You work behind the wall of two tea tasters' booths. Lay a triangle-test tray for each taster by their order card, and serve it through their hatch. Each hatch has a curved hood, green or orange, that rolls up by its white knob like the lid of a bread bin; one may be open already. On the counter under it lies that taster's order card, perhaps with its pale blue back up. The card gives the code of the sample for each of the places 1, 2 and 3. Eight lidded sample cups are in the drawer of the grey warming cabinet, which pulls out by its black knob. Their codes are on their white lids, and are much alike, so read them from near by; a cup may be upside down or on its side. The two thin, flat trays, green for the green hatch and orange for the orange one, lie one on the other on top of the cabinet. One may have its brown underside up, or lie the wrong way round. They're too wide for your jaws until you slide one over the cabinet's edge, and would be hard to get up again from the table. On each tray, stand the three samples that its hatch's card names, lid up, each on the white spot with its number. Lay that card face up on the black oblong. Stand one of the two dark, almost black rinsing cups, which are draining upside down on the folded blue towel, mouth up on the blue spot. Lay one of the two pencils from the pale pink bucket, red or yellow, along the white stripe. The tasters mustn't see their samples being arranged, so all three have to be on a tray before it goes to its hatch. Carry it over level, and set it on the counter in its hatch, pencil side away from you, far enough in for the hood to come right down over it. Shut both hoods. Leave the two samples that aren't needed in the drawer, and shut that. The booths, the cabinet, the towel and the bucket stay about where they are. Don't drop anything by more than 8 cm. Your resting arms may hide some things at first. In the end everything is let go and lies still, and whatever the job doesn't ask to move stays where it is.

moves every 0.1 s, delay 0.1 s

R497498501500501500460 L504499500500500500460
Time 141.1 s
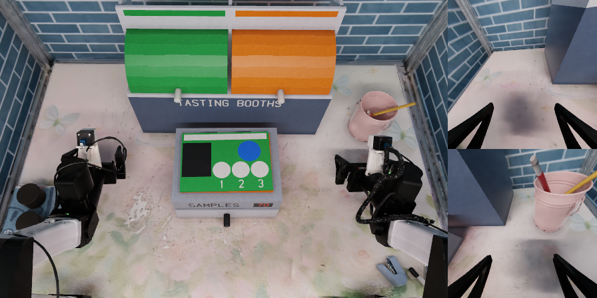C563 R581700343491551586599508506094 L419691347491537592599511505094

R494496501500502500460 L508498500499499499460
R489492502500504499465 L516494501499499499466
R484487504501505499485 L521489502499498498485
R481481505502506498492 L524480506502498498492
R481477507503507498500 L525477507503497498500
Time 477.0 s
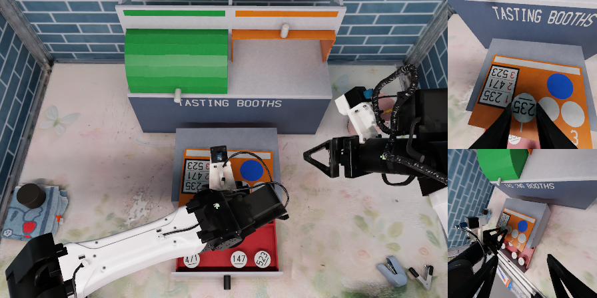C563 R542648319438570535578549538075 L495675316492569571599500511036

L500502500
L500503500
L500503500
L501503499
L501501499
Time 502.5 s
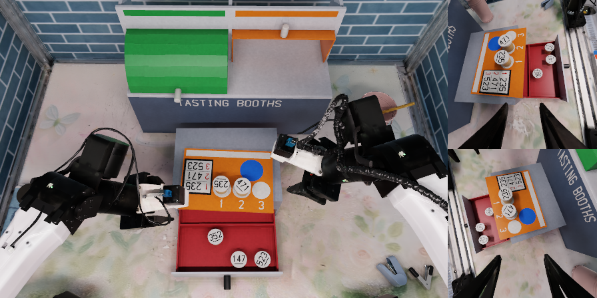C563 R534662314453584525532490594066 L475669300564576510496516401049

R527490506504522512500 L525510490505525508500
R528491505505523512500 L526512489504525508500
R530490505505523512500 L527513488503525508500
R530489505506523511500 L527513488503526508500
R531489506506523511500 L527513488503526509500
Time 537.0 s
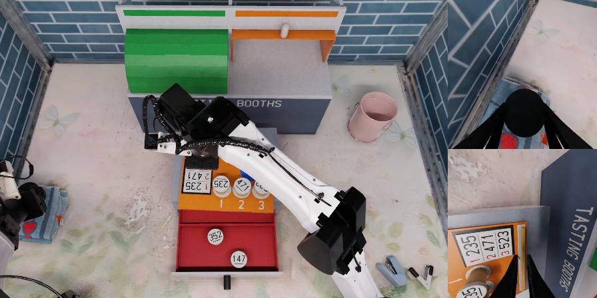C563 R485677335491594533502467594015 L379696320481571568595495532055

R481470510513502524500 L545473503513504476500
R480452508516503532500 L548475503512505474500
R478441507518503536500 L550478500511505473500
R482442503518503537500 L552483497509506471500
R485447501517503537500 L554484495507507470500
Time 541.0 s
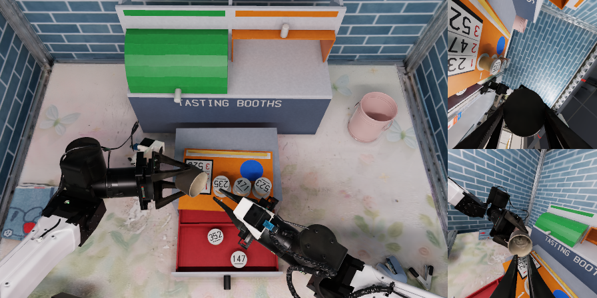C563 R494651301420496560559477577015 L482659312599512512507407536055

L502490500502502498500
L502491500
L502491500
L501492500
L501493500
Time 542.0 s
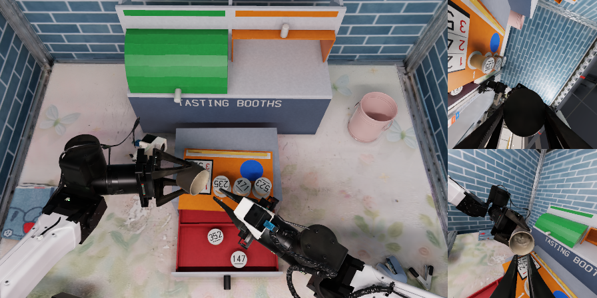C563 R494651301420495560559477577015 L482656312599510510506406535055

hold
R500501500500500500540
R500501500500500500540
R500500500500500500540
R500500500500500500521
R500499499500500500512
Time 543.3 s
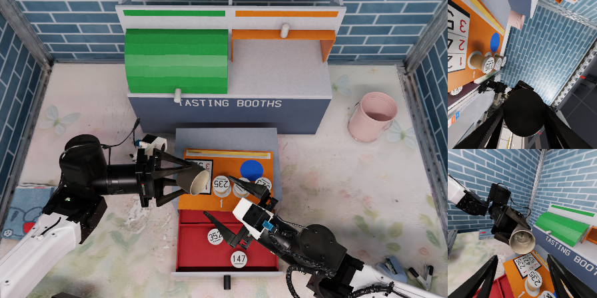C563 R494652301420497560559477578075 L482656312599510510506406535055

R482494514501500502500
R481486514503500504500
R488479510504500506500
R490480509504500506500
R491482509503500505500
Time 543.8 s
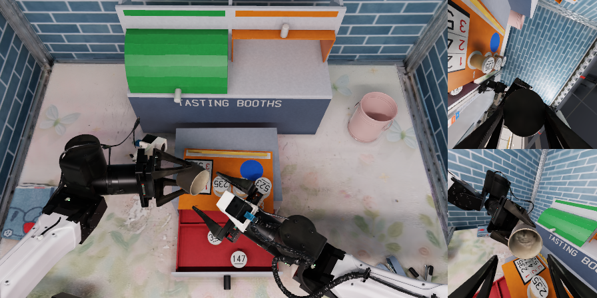C563 R488656305420501560558477578075 L482656312599510510506406535055

R489484509503500504500
R490485509503500504500
R491486508503500504500
R492486507503500504500
R493486507503500504500
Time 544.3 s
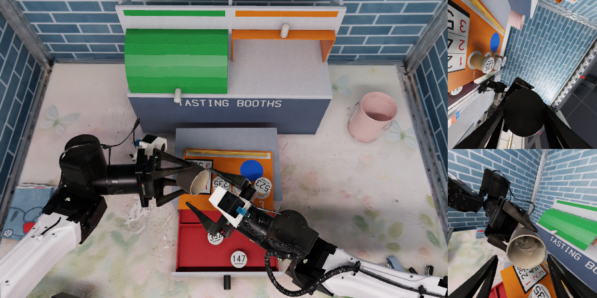C563 R485656307420501559557477578075 L482656312599510510506406535055

R493486507503500504500
R495486506503500504500
R496486505503500504500
R497485505503500505500
R498485505503500505500
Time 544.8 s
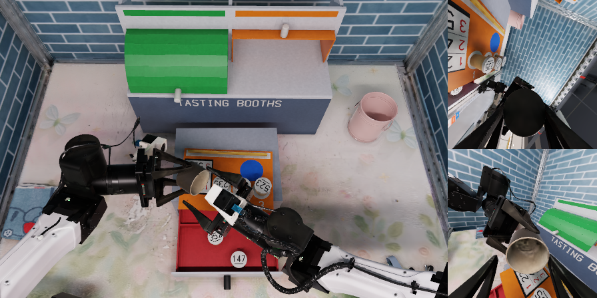C563 R484656308419501559557476579075 L482656312599510510506406535055

R498485505503501504500
R498485504503501504500
R499487504502501504500
R500492503
R500498502
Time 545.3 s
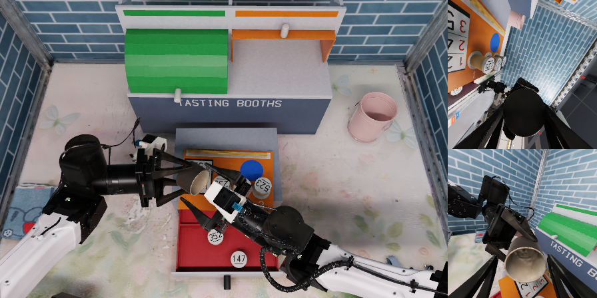C563 R483653309419497559558477578075 L482656312599510510506406535055

hold
hold
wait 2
R500500500500500500495
R500501500500500500495
R500501500500500500490
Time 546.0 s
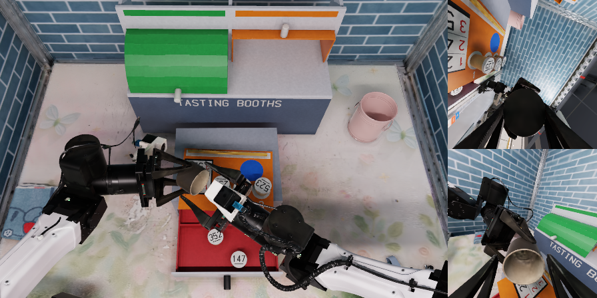C563 R483652309420496559558477578073 L482656312599510510506406535055

R500501500500500500490
R500500499500500500490
R500500499500500500490
R500500500500500500490
R500501499500499500490
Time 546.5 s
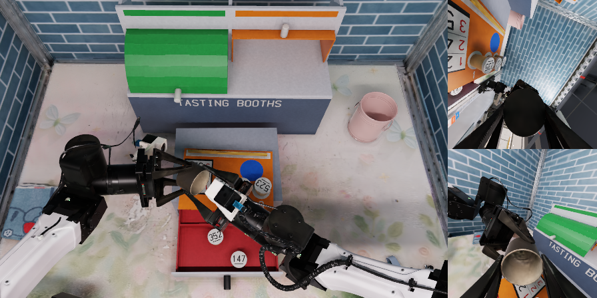C563 R483652309420496560559477577056 L483656312599510510506406535055

R500501499500499499490
R499501498500499500495
R499501498500499499495
R500501499500499499495
R500501499500499500505
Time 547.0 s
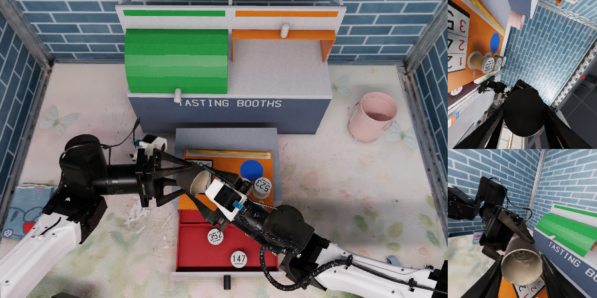C563 R483652309420496560559477577056 L483656312599510510506406535055

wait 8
L499500500500500500517
L499500500500500500517
L499500500500500500511
R503501503
R503501504500503500500
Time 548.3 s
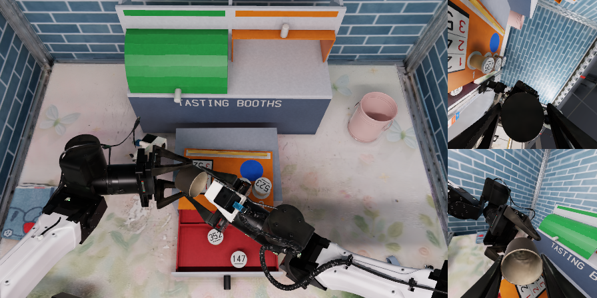C563 R482652308418496557557476579056 L483656312599510510506406534071

R502500504500503500500
R502499503 L495501499499501501500
R502499503 L491502499499502501500
R504500505496503497500 L478503502
R505502506493503494500 L468505503
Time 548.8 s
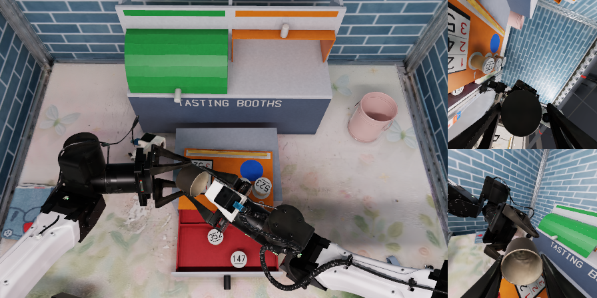C563 R483653309419497559558476578056 L481656313599510510506406534071

R506505505490503491500 L474505501498502500500
R507505505489503490500 L487504497497503499500
R507506506489504490500 L497505494497504499500
R508508506488504489500 L499505495496503499500
R512509507485505487500 L499504497497502500500
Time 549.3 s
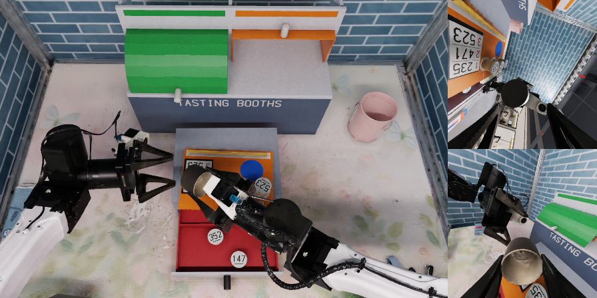C563 R485657310421512561558478579056 L473656315599510511506406532071

R517508508482506485500 L499503497497501500500
R521504508480507484500 L499502498497501499500
R523504506479507484500 L499502498497501499500
R524508505478507483500 L499502499497501499500
R526512503478507482500 L498503499
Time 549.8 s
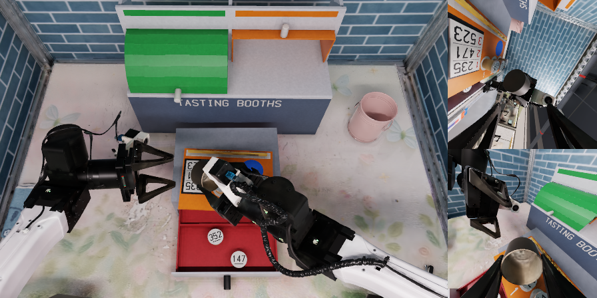C563 R490658314430536562561484578056 L473656315599510510506406533071

R527513502477507482500 L498503499
R526514502477507482500 L498503499
R525517501477507482500 L499502499
R525520500476507482500 L500502499
R526519499476507482500 L500502499
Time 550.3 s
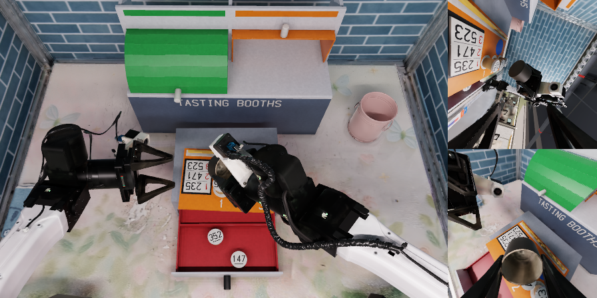C563 R498660318446562557566490574056 L473656315599510509506406534071

R526517499476507482500 L500502499
R526515498476507482500
R527515496476507482500 L500502500
R527515497476507482500
R526514498476507482500
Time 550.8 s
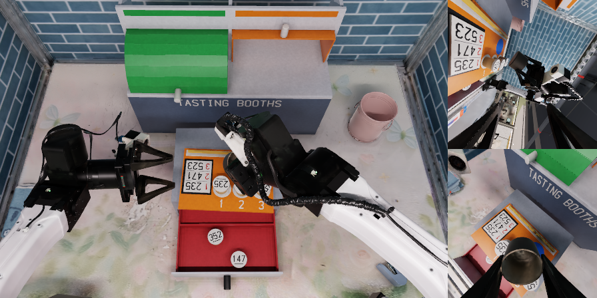C563 R505665323465583544572493569056 L473656315599510509506407535071

R521511494481505487500
R519509493482504488500
R518508491484504489500
R515505496485504490500
R515506495486504491500
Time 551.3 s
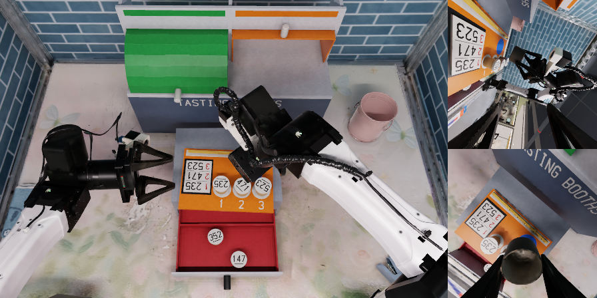C563 R510668327480593531576495565056 L473656315599510509506407535071

R514505494488503493500
R511503494489503494500
R508500495492502496500
R504499497494502497500
R505500494494501498500
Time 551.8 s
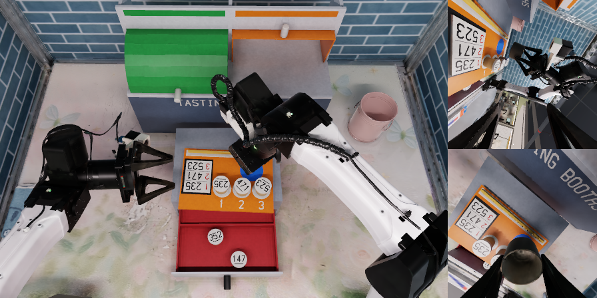C563 R512669329487596524577495563056 L473656315599510509506407535071

R505500493495501498500
R506500492495501498500
R506500492495501498500
R506500491495501499500
R505500492495501499500
R505500493495501499500
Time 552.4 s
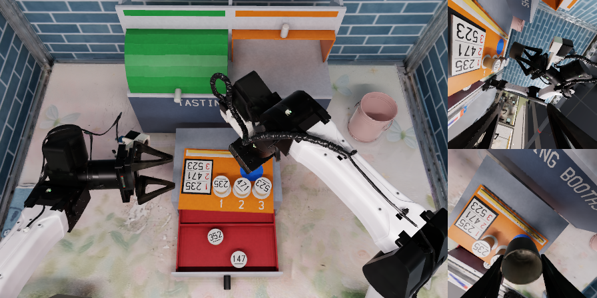C563 R512669329488597523578495563056 L473656315599510509506407535071

R503500494497501499500
R502501496
R501501497
R500501498
hold
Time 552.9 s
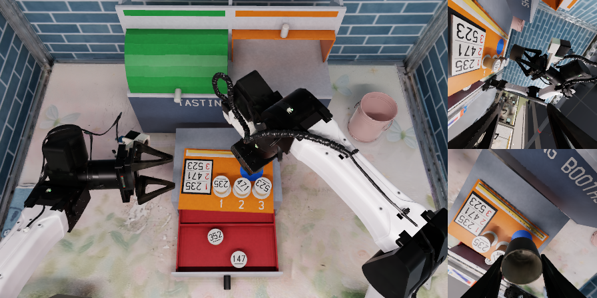C563 R513669328489597520579496562056 L473656315599510509506407535071

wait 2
R498503502501499501500
R497506505503500501500
R497514506504500501500
R496517507505499501500
R497512507505500501500
R497505507506500502500
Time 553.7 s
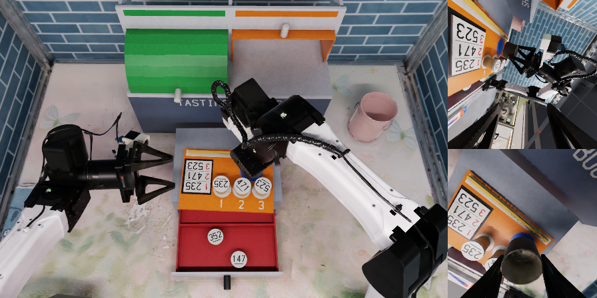C563 R513675327490598518578497562056 L473656315599510509506407535071

R498501506506500503500
R500502504505500502500
R500500503505500502500
R500496503505500502500
R501497502505500501500
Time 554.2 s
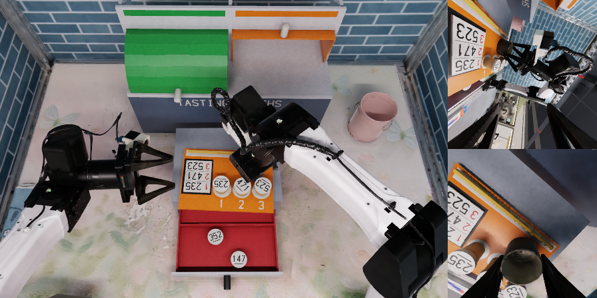C563 R513680328490598519579497562056 L473656315599510509506407535071

R502499501503500500500
R502499501503500500500
R502499501
R502499501
R502499501
R502499501
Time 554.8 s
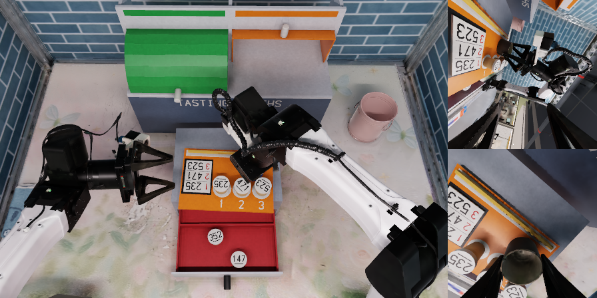C563 R513680328489597520579497562056 L473657315599510509506407535071

R502499501
R502499501
R502499501
R501500501
hold
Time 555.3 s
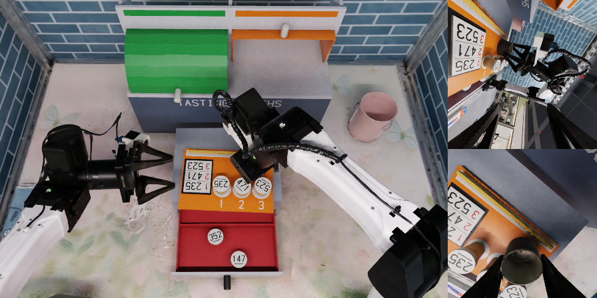C563 R513680328488597521578496562056 L473657315599510509506407535071

hold
hold
hold
hold
R501500501500500500514
R501500501500500500512
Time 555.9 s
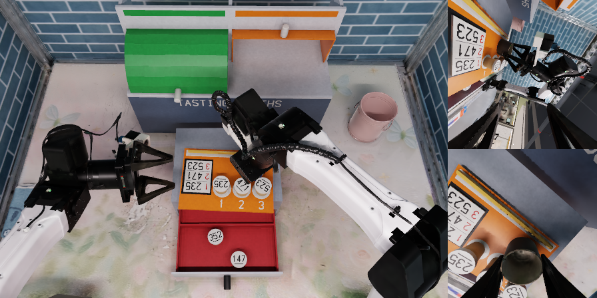C563 R513680328489597522578495562058 L473657315599510509506407535071

R499499499500500501507
R498499498
R498499498
R498498498
R498496498499499501500 L498504497501500503500
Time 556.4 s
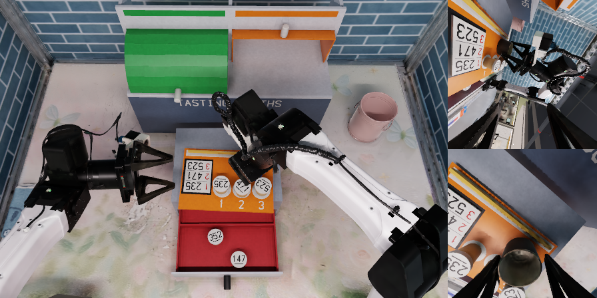C563 R514681328491597522579493562067 L473657315599510509506407535071

R499494497 L496508494502501506500
R503485494497499499500 L492507492506502510500
R505477491496499498500 L489504491510502514500
R500474497500497498500 L487502493514501516500
R495479503504495498500 L485503493516501517500
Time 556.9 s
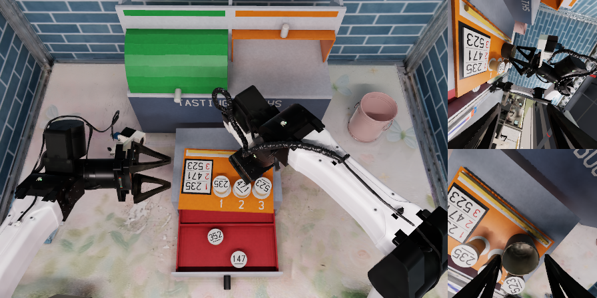C563 R514676328490597522578494562067 L471657315598518510515405526071

R490486508509491496500 L484503495518500516500
R485487512514488494500 L483501499519499516500
R480486515518485493500 L483500499520499516500
R476484519521484493500 L483497499521499516500
R475482521523484493500 L482494499523500516500
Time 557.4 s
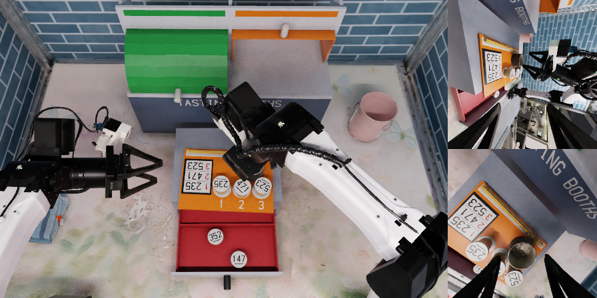C563 R510670330491594532570483570067 L465657316593533518533406504071

R474480521524485493500 L482494498523500517500
R474480519525485493500 L482494498522500518500
R474480517525486493500 L482495498521500518500
R474481514525487493500 L481495498521501518500
R475480512526487493500 L480495498520501519500
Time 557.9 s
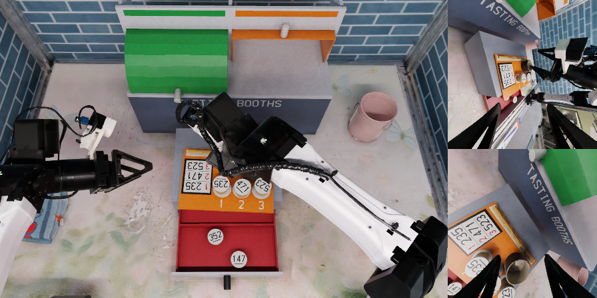C563 R500666334489584553552459575067 L458656317585544529551416479071

R475479509527488494500 L481495498520502520500
R476478507528489494500 L481495498519502520500
R476477505528491495500 L481495498519502521500
R476476503529492495500 L480495498518502521500
R478476500529493495500 L480495497517503522500
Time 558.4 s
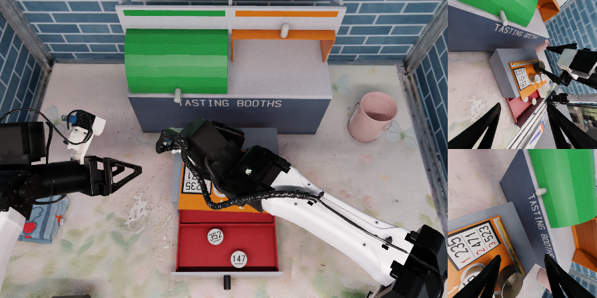C563 R491663334486568572533435568067 L451655318574554540567437461071

R481475497529494495500 L479494498517503522500
R484474493530496496500 L479494498516504523500
R486472490530497496500 L479495498516504523500
R491473483530498496500 L479493498516504523500
R495474478530499496500 L478492499517503523500
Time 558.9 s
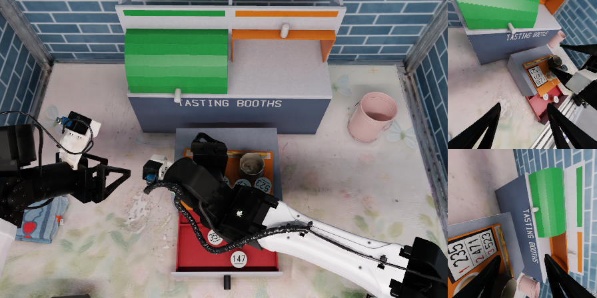C563 R485661329483546587516414549067 L445654318561562549578466448071

R503477471529502496500 L479490499518503522500
R508478468528504497500 L479489500520502522500
R513478470526507500500 L485492500515502515500
R518478473524509503500 L490496500510501510500
R523485475520510504500 L494499500505500505500
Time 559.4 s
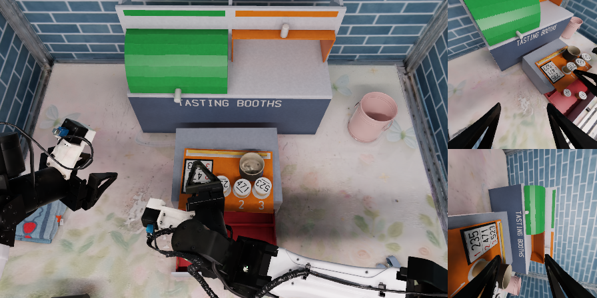C563 R485660315482520596502402521067 L439651317548563561581496441071

R526493474516510504500 L497500500503500503500
R521494482511509505500 L498498499
R522499483509508505500 L498497499
R522503484507508504500 L499497498
R520508484505506503500 L499497499
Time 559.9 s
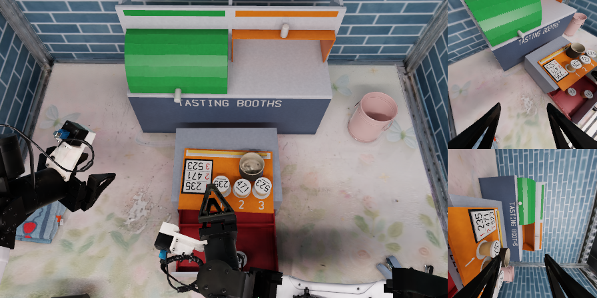C563 R493662305488505599500400505067 L438651318546563562581500441071

R518508486504506502500
R515507489503505503500
R514509490503505502500
R511510491502504501500
R509510492502504501500
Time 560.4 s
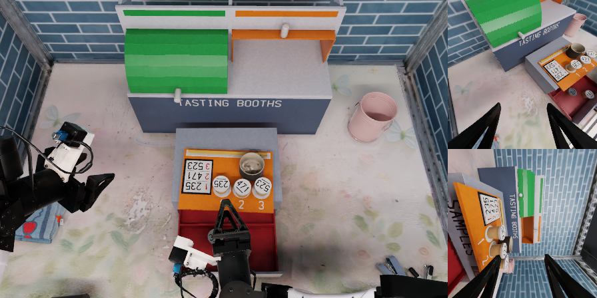C563 R499665300492500600499400500067 L438651317545563563581501441071

R507509493501503501500
R506508494501503501500
R505508495
R504509496501502499500
R503510496
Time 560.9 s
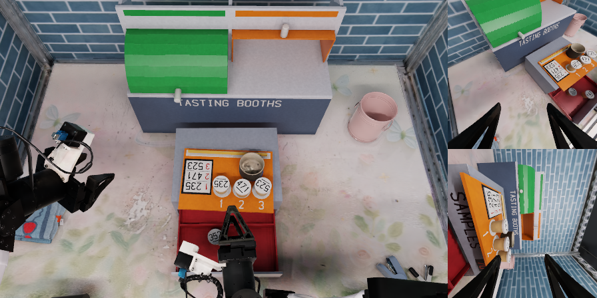C563 R502667298494498600499400498067 L438651317545563563581501441071

R502511496500501497500
R500508497
R500507498
R500506498
R500506498
R500506498
R500506498
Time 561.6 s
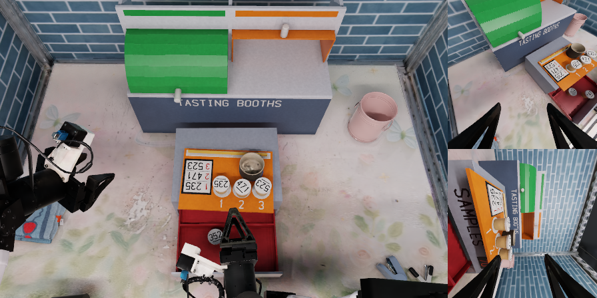C563 R503669297494498600498400498067 L438651317545563563581501441071

R499506498
R499506499
R500504500
hold
hold
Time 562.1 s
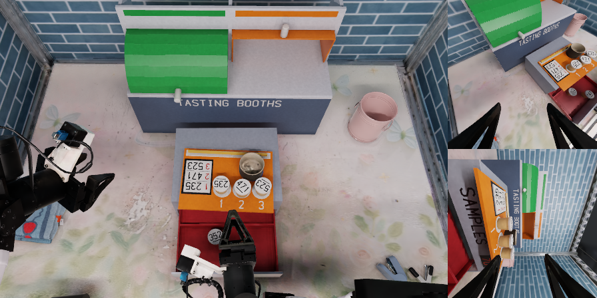C563 R502670297495499600496400498067 L438651317545563563581501441071

hold
R500502501500500502495
R500505502500501504495
R501514504500503505490
R501520506500505506490
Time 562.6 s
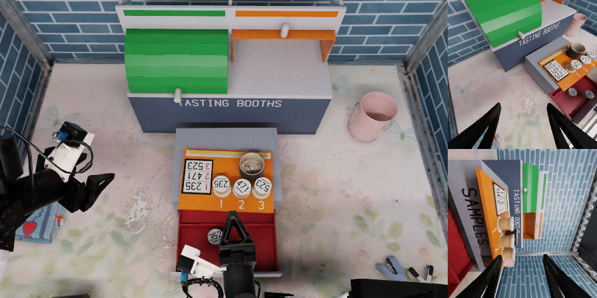C563 R502671297495499600496400498063 L438651317545563563581501441071

R501525509501505505490
R501523512501505505490
R502515511501504505490
R500506513501502505490
R498501514501501504490
